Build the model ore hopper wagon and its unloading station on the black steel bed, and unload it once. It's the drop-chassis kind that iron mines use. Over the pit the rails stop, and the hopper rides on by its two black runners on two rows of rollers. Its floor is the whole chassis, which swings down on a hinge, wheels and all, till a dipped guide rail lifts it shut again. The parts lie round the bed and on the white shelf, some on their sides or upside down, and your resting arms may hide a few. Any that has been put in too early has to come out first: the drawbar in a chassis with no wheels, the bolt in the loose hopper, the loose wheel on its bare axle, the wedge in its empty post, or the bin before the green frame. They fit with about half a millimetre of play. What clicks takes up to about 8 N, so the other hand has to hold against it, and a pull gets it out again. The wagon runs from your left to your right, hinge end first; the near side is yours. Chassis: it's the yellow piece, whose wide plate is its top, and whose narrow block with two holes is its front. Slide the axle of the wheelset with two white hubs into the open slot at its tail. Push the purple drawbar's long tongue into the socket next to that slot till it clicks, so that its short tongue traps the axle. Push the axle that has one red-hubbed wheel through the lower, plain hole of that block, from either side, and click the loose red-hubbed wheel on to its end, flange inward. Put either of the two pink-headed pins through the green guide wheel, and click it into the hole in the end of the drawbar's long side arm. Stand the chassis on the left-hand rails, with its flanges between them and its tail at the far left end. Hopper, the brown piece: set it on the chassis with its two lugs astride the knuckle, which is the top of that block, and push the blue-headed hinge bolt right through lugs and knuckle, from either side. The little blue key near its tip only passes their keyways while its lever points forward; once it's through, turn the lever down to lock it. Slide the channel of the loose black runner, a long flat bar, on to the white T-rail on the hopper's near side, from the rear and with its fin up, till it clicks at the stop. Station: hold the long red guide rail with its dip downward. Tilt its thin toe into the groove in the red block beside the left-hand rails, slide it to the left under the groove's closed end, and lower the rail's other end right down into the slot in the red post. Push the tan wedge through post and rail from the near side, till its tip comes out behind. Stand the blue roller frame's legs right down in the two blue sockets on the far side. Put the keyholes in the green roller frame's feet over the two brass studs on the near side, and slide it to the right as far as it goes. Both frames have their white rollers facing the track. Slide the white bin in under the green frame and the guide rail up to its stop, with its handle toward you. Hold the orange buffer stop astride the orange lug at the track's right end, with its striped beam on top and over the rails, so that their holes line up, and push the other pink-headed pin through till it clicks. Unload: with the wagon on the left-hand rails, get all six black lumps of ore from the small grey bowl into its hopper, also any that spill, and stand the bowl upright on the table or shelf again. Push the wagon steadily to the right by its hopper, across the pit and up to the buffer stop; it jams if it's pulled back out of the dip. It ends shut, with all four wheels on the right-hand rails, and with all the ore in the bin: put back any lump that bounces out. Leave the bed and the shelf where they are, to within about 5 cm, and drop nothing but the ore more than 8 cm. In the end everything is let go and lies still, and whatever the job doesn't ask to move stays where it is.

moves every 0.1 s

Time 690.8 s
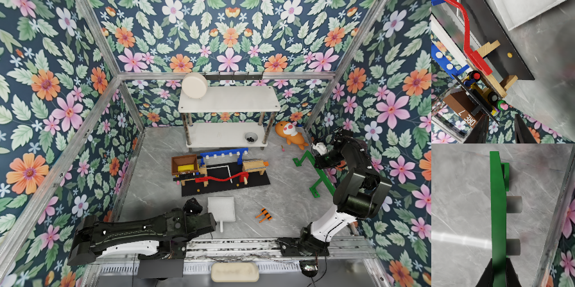C551 R635693369493598521598503519011 L481692321499564577451567444031

R464464481503486504490
R463466485508484504490
R461470483508484504490
R461477480506484505490
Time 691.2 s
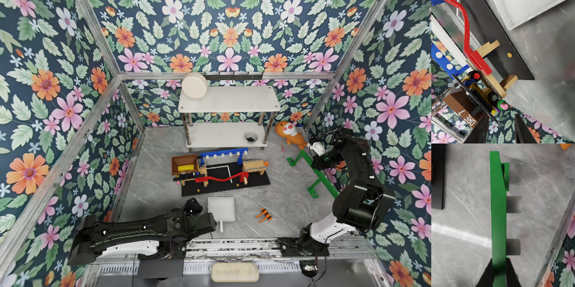C551 R624684363489596524595503533011 L481692321499564577451567444031

R460480478504485505490
R459479478505485505490
R459478478505485504490
R461479478505485504490
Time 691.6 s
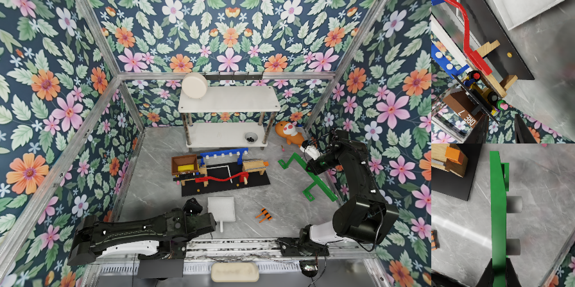C551 R613679355484595525589503546011 L481692321499564577451567444031

R461479478505486504490
R461480478505486504490
R463481479504487504490
R462480480505486504490
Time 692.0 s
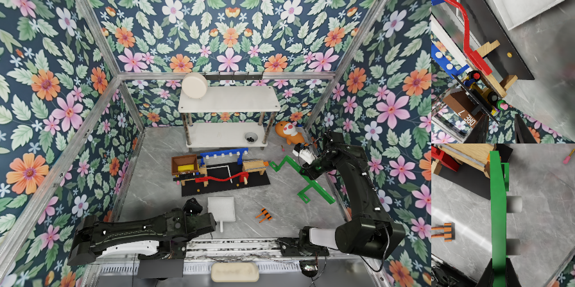C551 R602673348479594527581501558011 L481692321499564577451567444031

R461480481505486504490
R464482484505487504490
R464481484505488504490
R464480484505489503490
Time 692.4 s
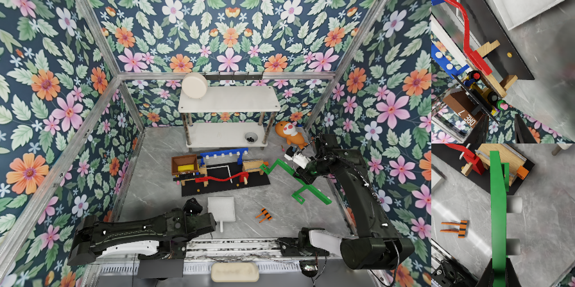C551 R590668342474593528571499571011 L481692321499564577451567444031

R466480485505491503490
R466478487507491502490
R467475490508492502490
R470475494509493502490
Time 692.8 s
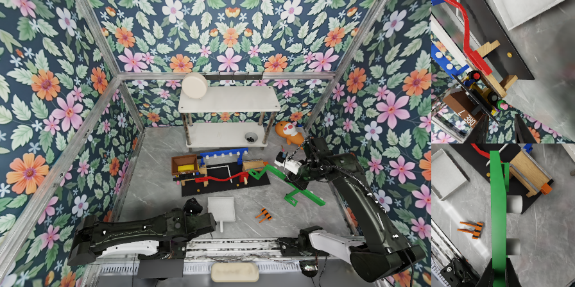C551 R579665335470592526559497580011 L481692321499564577451567444031

R468474499511493502490
R465474502512492502490
R466475506513492503490
R463477511513492504490
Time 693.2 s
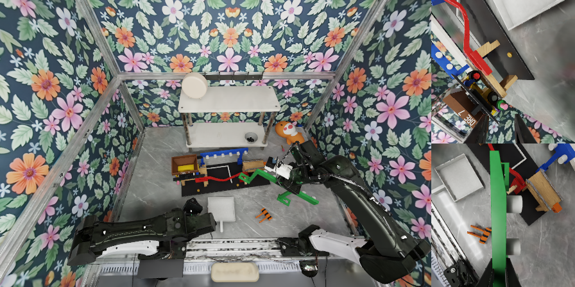C551 R568662331467591527548492587011 L481692321499564577451567444031

R459482514512491504490
R452484515512489503490
R450490518511488503490
R451494520510489503490
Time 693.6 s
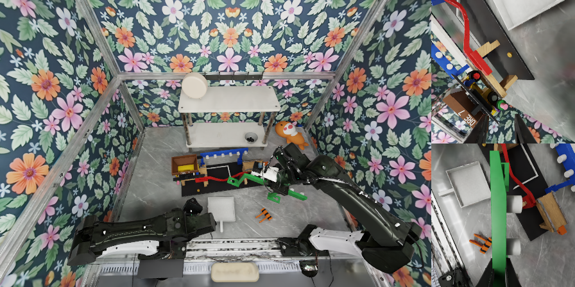C551 R556664330465591524533487593011 L481692321499564577451567444031

R451496521510489502490
R461493520509492503490
R461495519509490503490
R459497519508489502490
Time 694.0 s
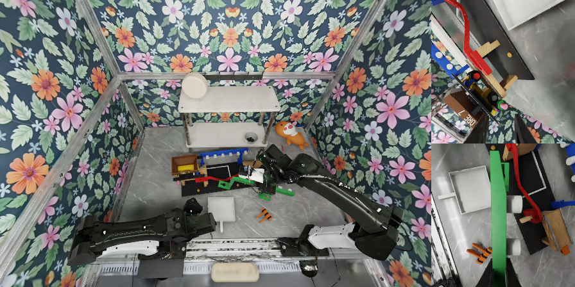C551 R546669332467592522523486596011 L481692321499564577451567444031

R452501518508485501490
R461498517507488502490
R463500516506488502490
R462501515505488501490
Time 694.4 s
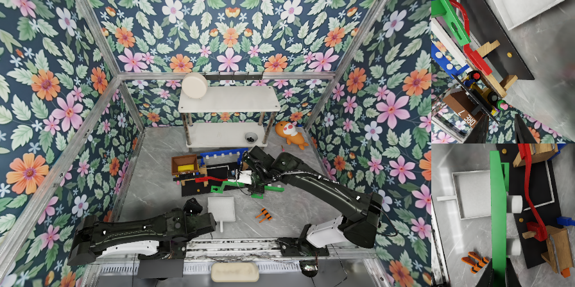C551 R537674333469594517510485598011 L481692321499564577451567444031

R456505514505486499490
R453512514503486498490
R456513514502487498490
R464506514503490500490
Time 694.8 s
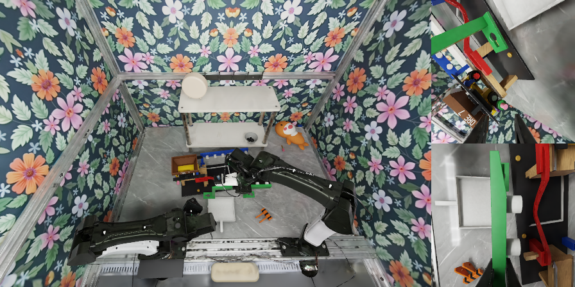C551 R526682334475596511496488599011 L481692321499564577451567444031

R467502513504492501490
R469499513504493502490
R474496512504494503490
R478497513503495503490
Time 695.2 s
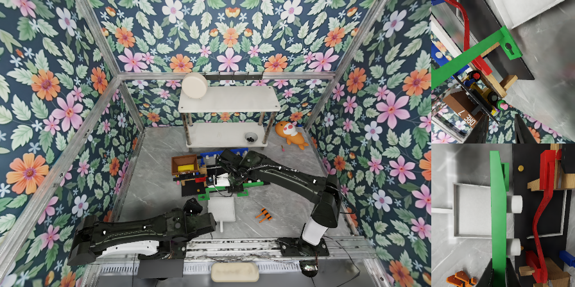C551 R520685335476597510489488599011 L481692321499564577451567444031

R482498512503496502490
R482497514503496503490
R485498515503497502490
R487496513503498503490
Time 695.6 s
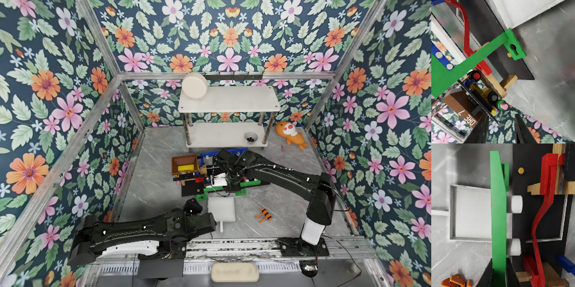C551 R517687337477597509487488598011 L481692321499564577451567444031

R489494515503498503490
R490494516503499504490
R490494517503499504490
R490496517503499504490
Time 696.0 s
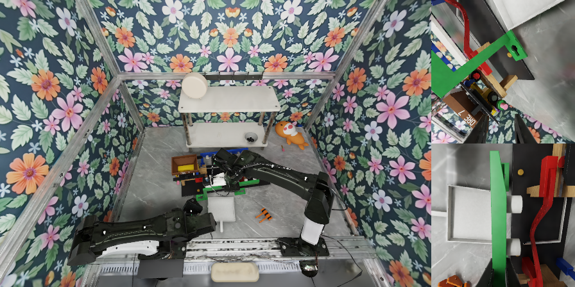C551 R517688337477597509485488598011 L481692321499564577451567444031

R490496518503499504490
R489495518503500504490
R489493516503500504490
R490493514503500504490
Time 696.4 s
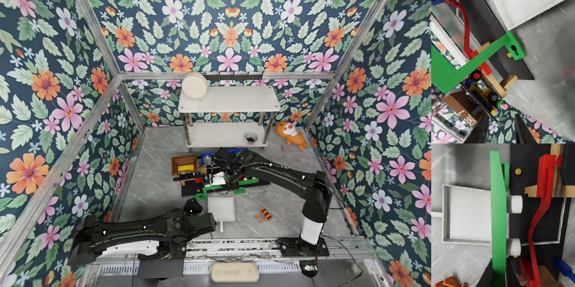C551 R516688339477597509485487598011 L481692321499564577451567444031

R491492513503499504490
R492492512503499504490
R492492512503500504490
R492492512503500504490
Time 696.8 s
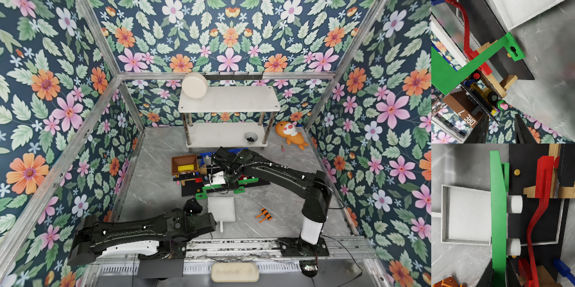C551 R516688340476597510485487598011 L481692321499564577451567444031

R492494511502500504490
R494496507501500503490
R497499503
hold
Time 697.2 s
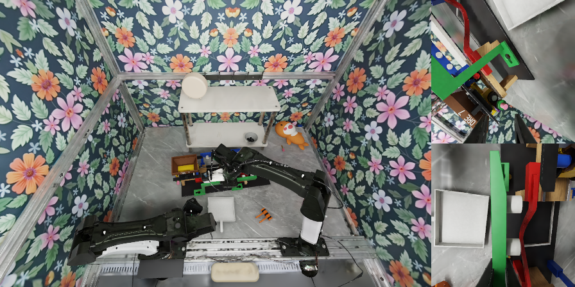C551 R514687342474596512486484598011 L481692321499564577451567444031

R499500498
R499500498
hold
hold
hold
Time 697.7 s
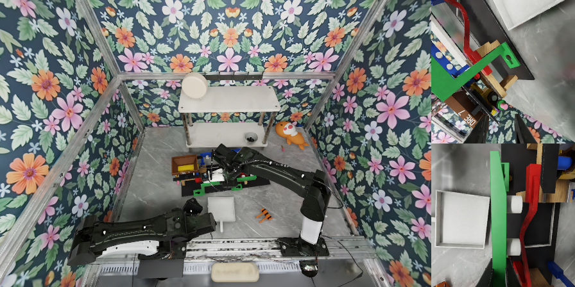C551 R514687342473596511485485598011 L481692321499564577451567444031

hold
R500501502
R499503505
R499505508
R499506510
R499504508
R498502507
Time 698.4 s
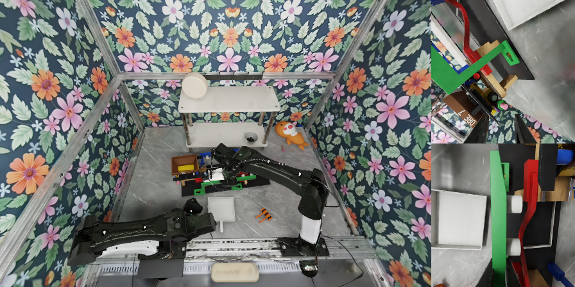C551 R514689344474596510486486598011 L481692321499564577451567444031

R497501507
R497501507
R498503507
R499504506
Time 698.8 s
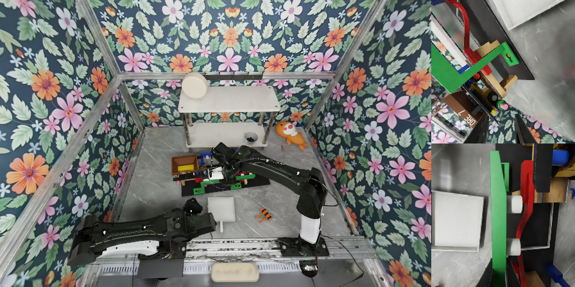C551 R513690346474596511486485598011 L481692321499564577451567444031

R499502505
R499501504
R499500502
hold
hold
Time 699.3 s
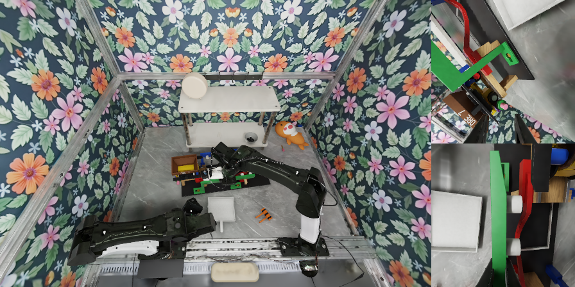C551 R513690347474596511486485598011 L481692321499564577451567444031

hold
hold
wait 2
R501502501
R501503501
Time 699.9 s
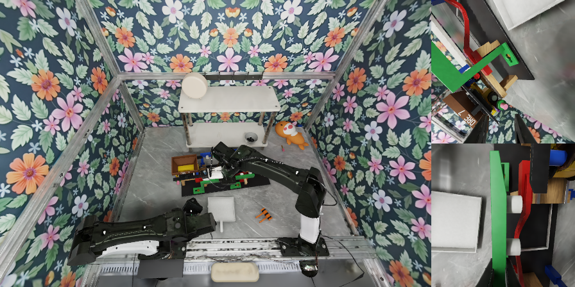C551 R513690347473596511486485598011 L481692321499564577451567444031

R501505501500499501490
R501507500
R501507499
R503508497
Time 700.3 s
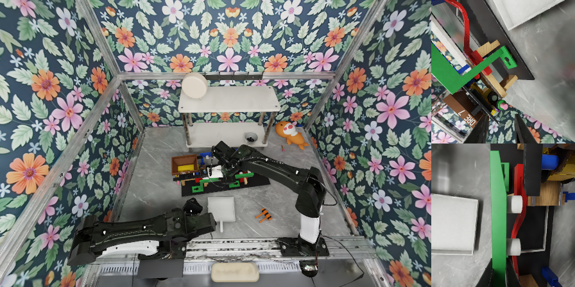C551 R512690348471595512485483598011 L481692321499564577451567444031

R504508497
R504508498
R504508500
R504509501
R504509500498500498490
R504509500498500498490
R507510496493499496490
R509512492489499495490
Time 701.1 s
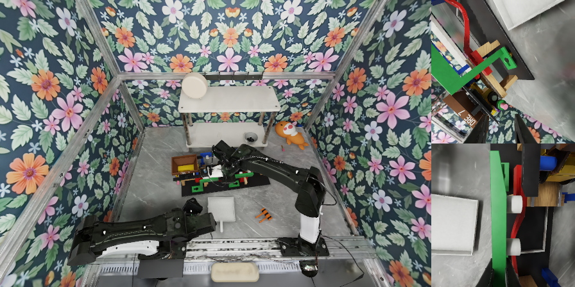C551 R512689349471595510485485598011 L481692321499564577451567444031

R509512494487499495490
R508513494487499495490
R508513494488499494490
R508514493488499494490
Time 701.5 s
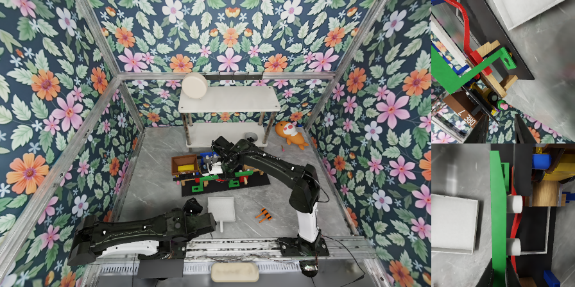C551 R512689351471596504485491598011 L481692321499564577451567444031

R507514494490499495490
R506513496492500496490
R505513497494500496490
R504513499495500497490
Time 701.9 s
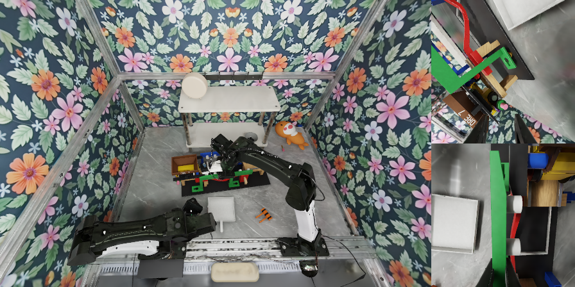C551 R511689352472596501485494599011 L481692321499564577451567444031

R503513500496500497490
R503513499496500497490
R503513499496500497490
R503513498497500497490
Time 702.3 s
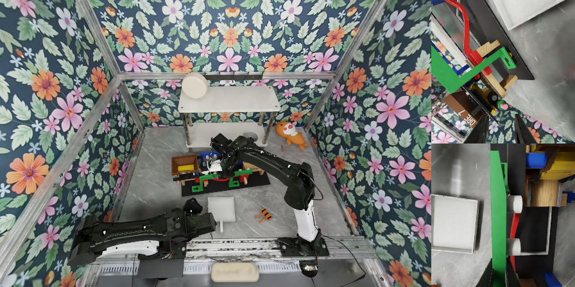C551 R511689352472596500485495599011 L481692321499564577451567444031

R504513498497500497490
R504513498497500497490
R504513498497500497490
R504513498497500497490
R504513498497500497490
R504512498497500497490
R504512498497500497490
R504512498497500497490
R504512498497500497490
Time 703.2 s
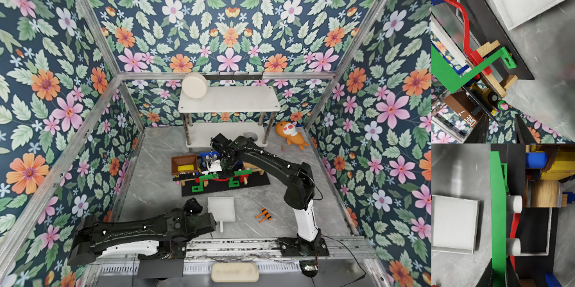C551 R511690352472596500485495599011 L481692321499564577451567444031

R504511498497500497490
R504511498497500497490
R505511498497500497490
R505511498497500497490
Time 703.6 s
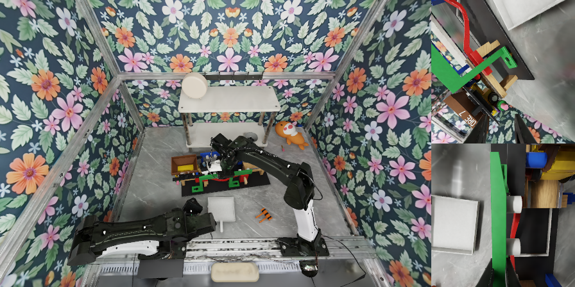C551 R511690352472596500485496599011 L481692321499564577451567444031

R505511498498500497490
R505511498498500497490
R505511498498500496490
R505511498498500496490
R505511498498500496490
R505510498498500496490
R506510498498500496490
R506510498498500496490
R506510498498501496490
R506510498498501496490
R506510498498501496490
R506510498498501496490
R507510498498501496490
R507510498498501496490
R507509498498501496490
R507510497498501496490
R503504500504501499490
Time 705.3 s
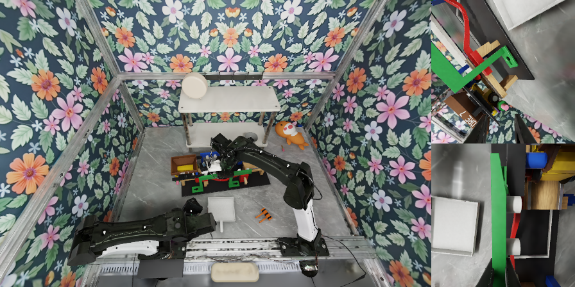C551 R510690352471596499485496599011 L481692321499564577451567444031

R498499503509502501490
R502498496508501501490
R505497492506501499490
R508496490505501498490
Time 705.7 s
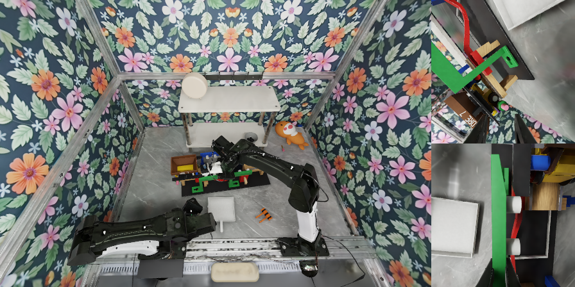C551 R511690351469595503484492598011 L481692321499564577451567444031

R507496491503501498490
R507494491503501498490
R508491490503501497490
R508488488504502498490
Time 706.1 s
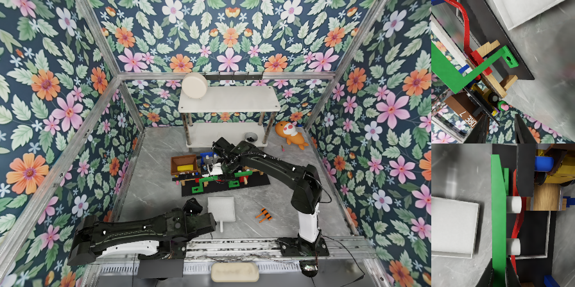C551 R511690350468595505484489598011 L481692321499564577451567444031

R509486488504502498490
R510483487505502498490
R509480487505502498490
R509481488504502498490
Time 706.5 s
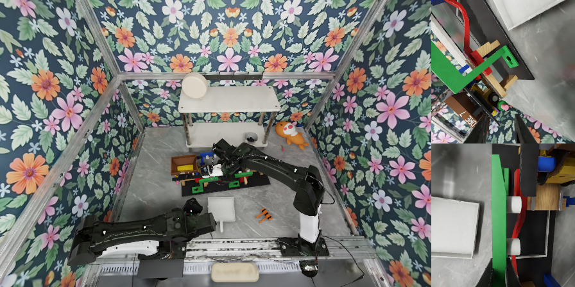C551 R511690349468594507484487598011 L481692321499564577451567444031

R509481489504502498490
R509481490504502498490
R509481490503502498490
R509481491503501498490
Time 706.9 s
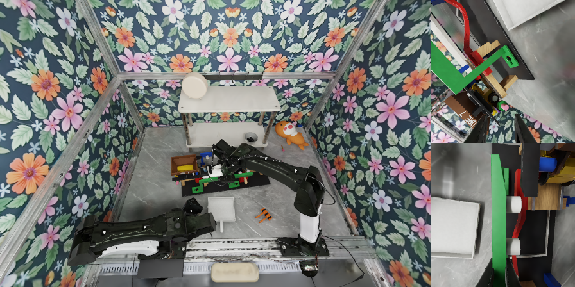C551 R511690348469595508485487598011 L481692321499564577451567444031

R509481491503501499490
R508482493503501499490
R504483496503501501490
R498486500503501503490
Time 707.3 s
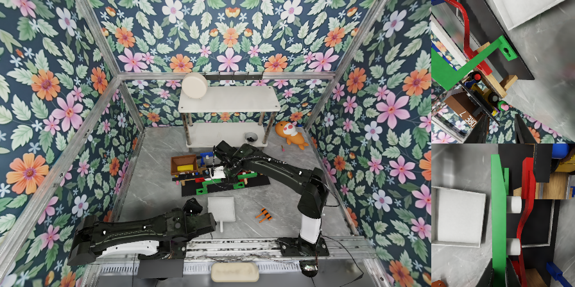C551 R515687346474596509485487598011 L481692321499564577451567444031

R494490503502500504490
R493493503502500504490
R493495503501500504490
R493495503501500504490
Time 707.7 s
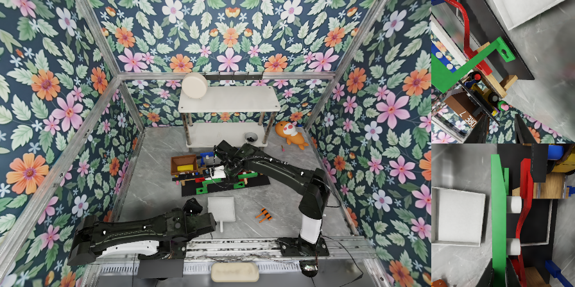C551 R515687346473596510485486598011 L481692321499564577451567444031

R493495503501500504490
R494495502501499503490
R495496501
R497497501
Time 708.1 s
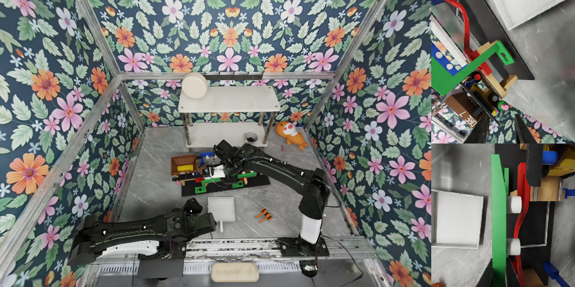C551 R514686346471595511486485598011 L481692321499564577451567444031

R497497501
R498498500
hold
hold
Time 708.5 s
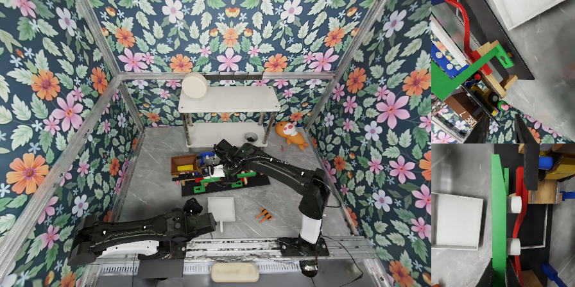C551 R513685346470595511486484598011 L481692321499564577451567444031

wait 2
R496502503501500503490
R492503506502499506490
R493504506502499505490
R499509502500500502490
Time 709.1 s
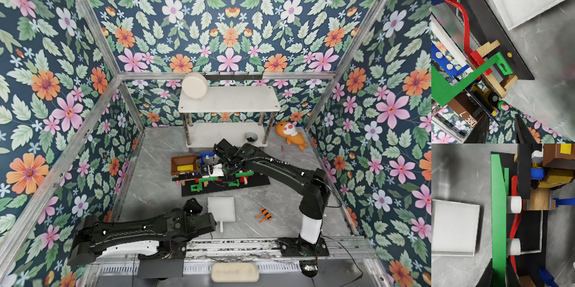C551 R511685347465593512486482597011 L481692321499564577451567444031

R505512499498500499490
R508515497497501498490
R510515497497501497490
R509513497498500497490
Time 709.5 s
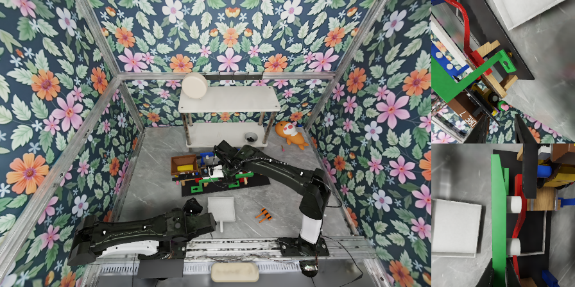C551 R511687347466593511485483597011 L481692321499564577451567444031

R508512500498501498490
R506512502
R506511502
R506510502
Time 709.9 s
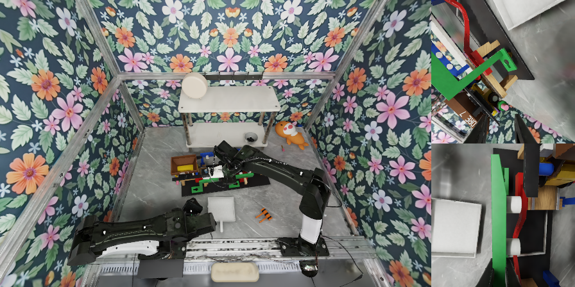C551 R511688347466593511485483598011 L481692321499564577451567444031

R506510501
R506510500
R506510500
R506508500
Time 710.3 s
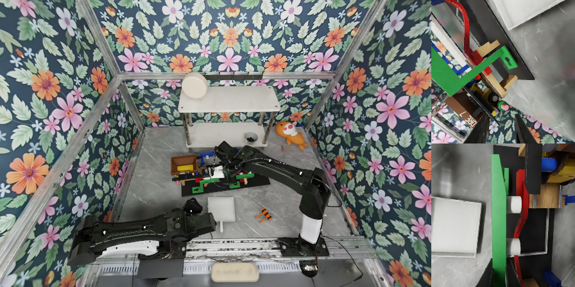C551 R512689347467594510486484598011 L481692321499564577451567444031

R504505501
R501502500
R500501500
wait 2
R500502499
R500504499500499499490
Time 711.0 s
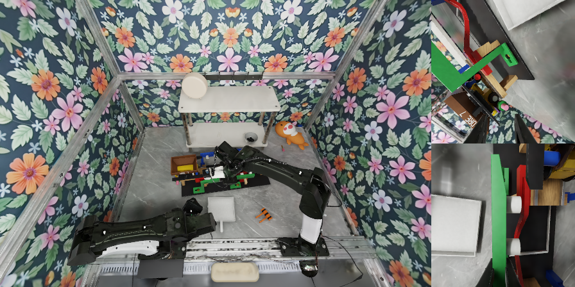C551 R513690347467594510486485598011 L481692321499564577451567444031

R500505499
R499506499
R499505500
R499504500
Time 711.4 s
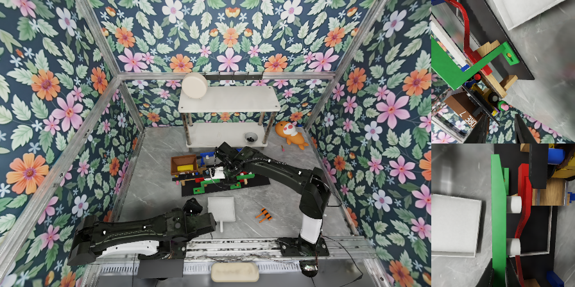C551 R513691347467594510485485598011 L481692321499564577451567444031

R500503502
R500503503
R499503504
R499503505
R499503504
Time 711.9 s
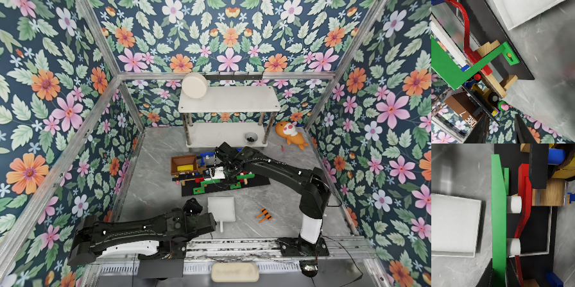C551 R513691347467594510485485598011 L481692321499564577451567444031

R499503503
R501505500495499498490
R503506496490498497490
R503506499489499496490
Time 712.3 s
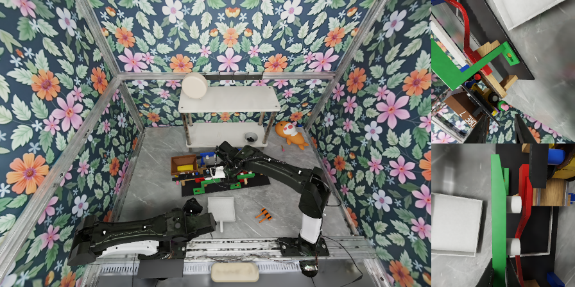C551 R513691347467594507484487598011 L481692321499564577451567444031

R502508501488499496490
R501509501489500496490
R501510500490500496490
R501509500492500496490
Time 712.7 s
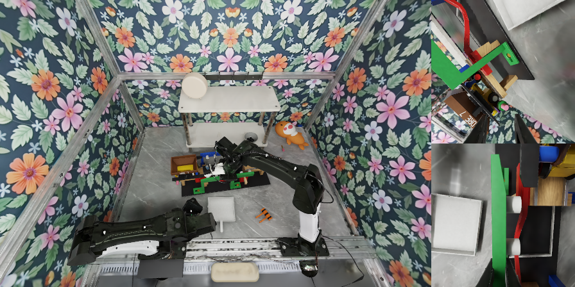C551 R513691350468595502484493599011 L481692321499564577451567444031

R500508501493500497490
R499508502495500497490
R498508504496500498490
R498507504497500498490
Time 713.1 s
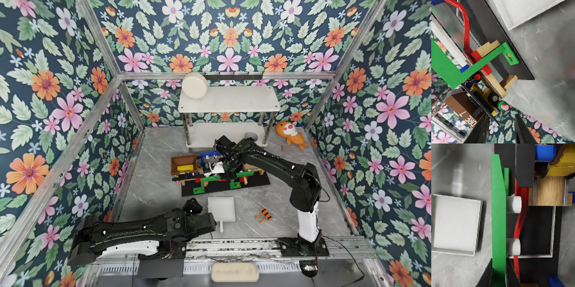C551 R513691351468595500485495599011 L481692321499564577451567444031

R498507504497500498490
R498507503497500498490
R498506502
R498506502
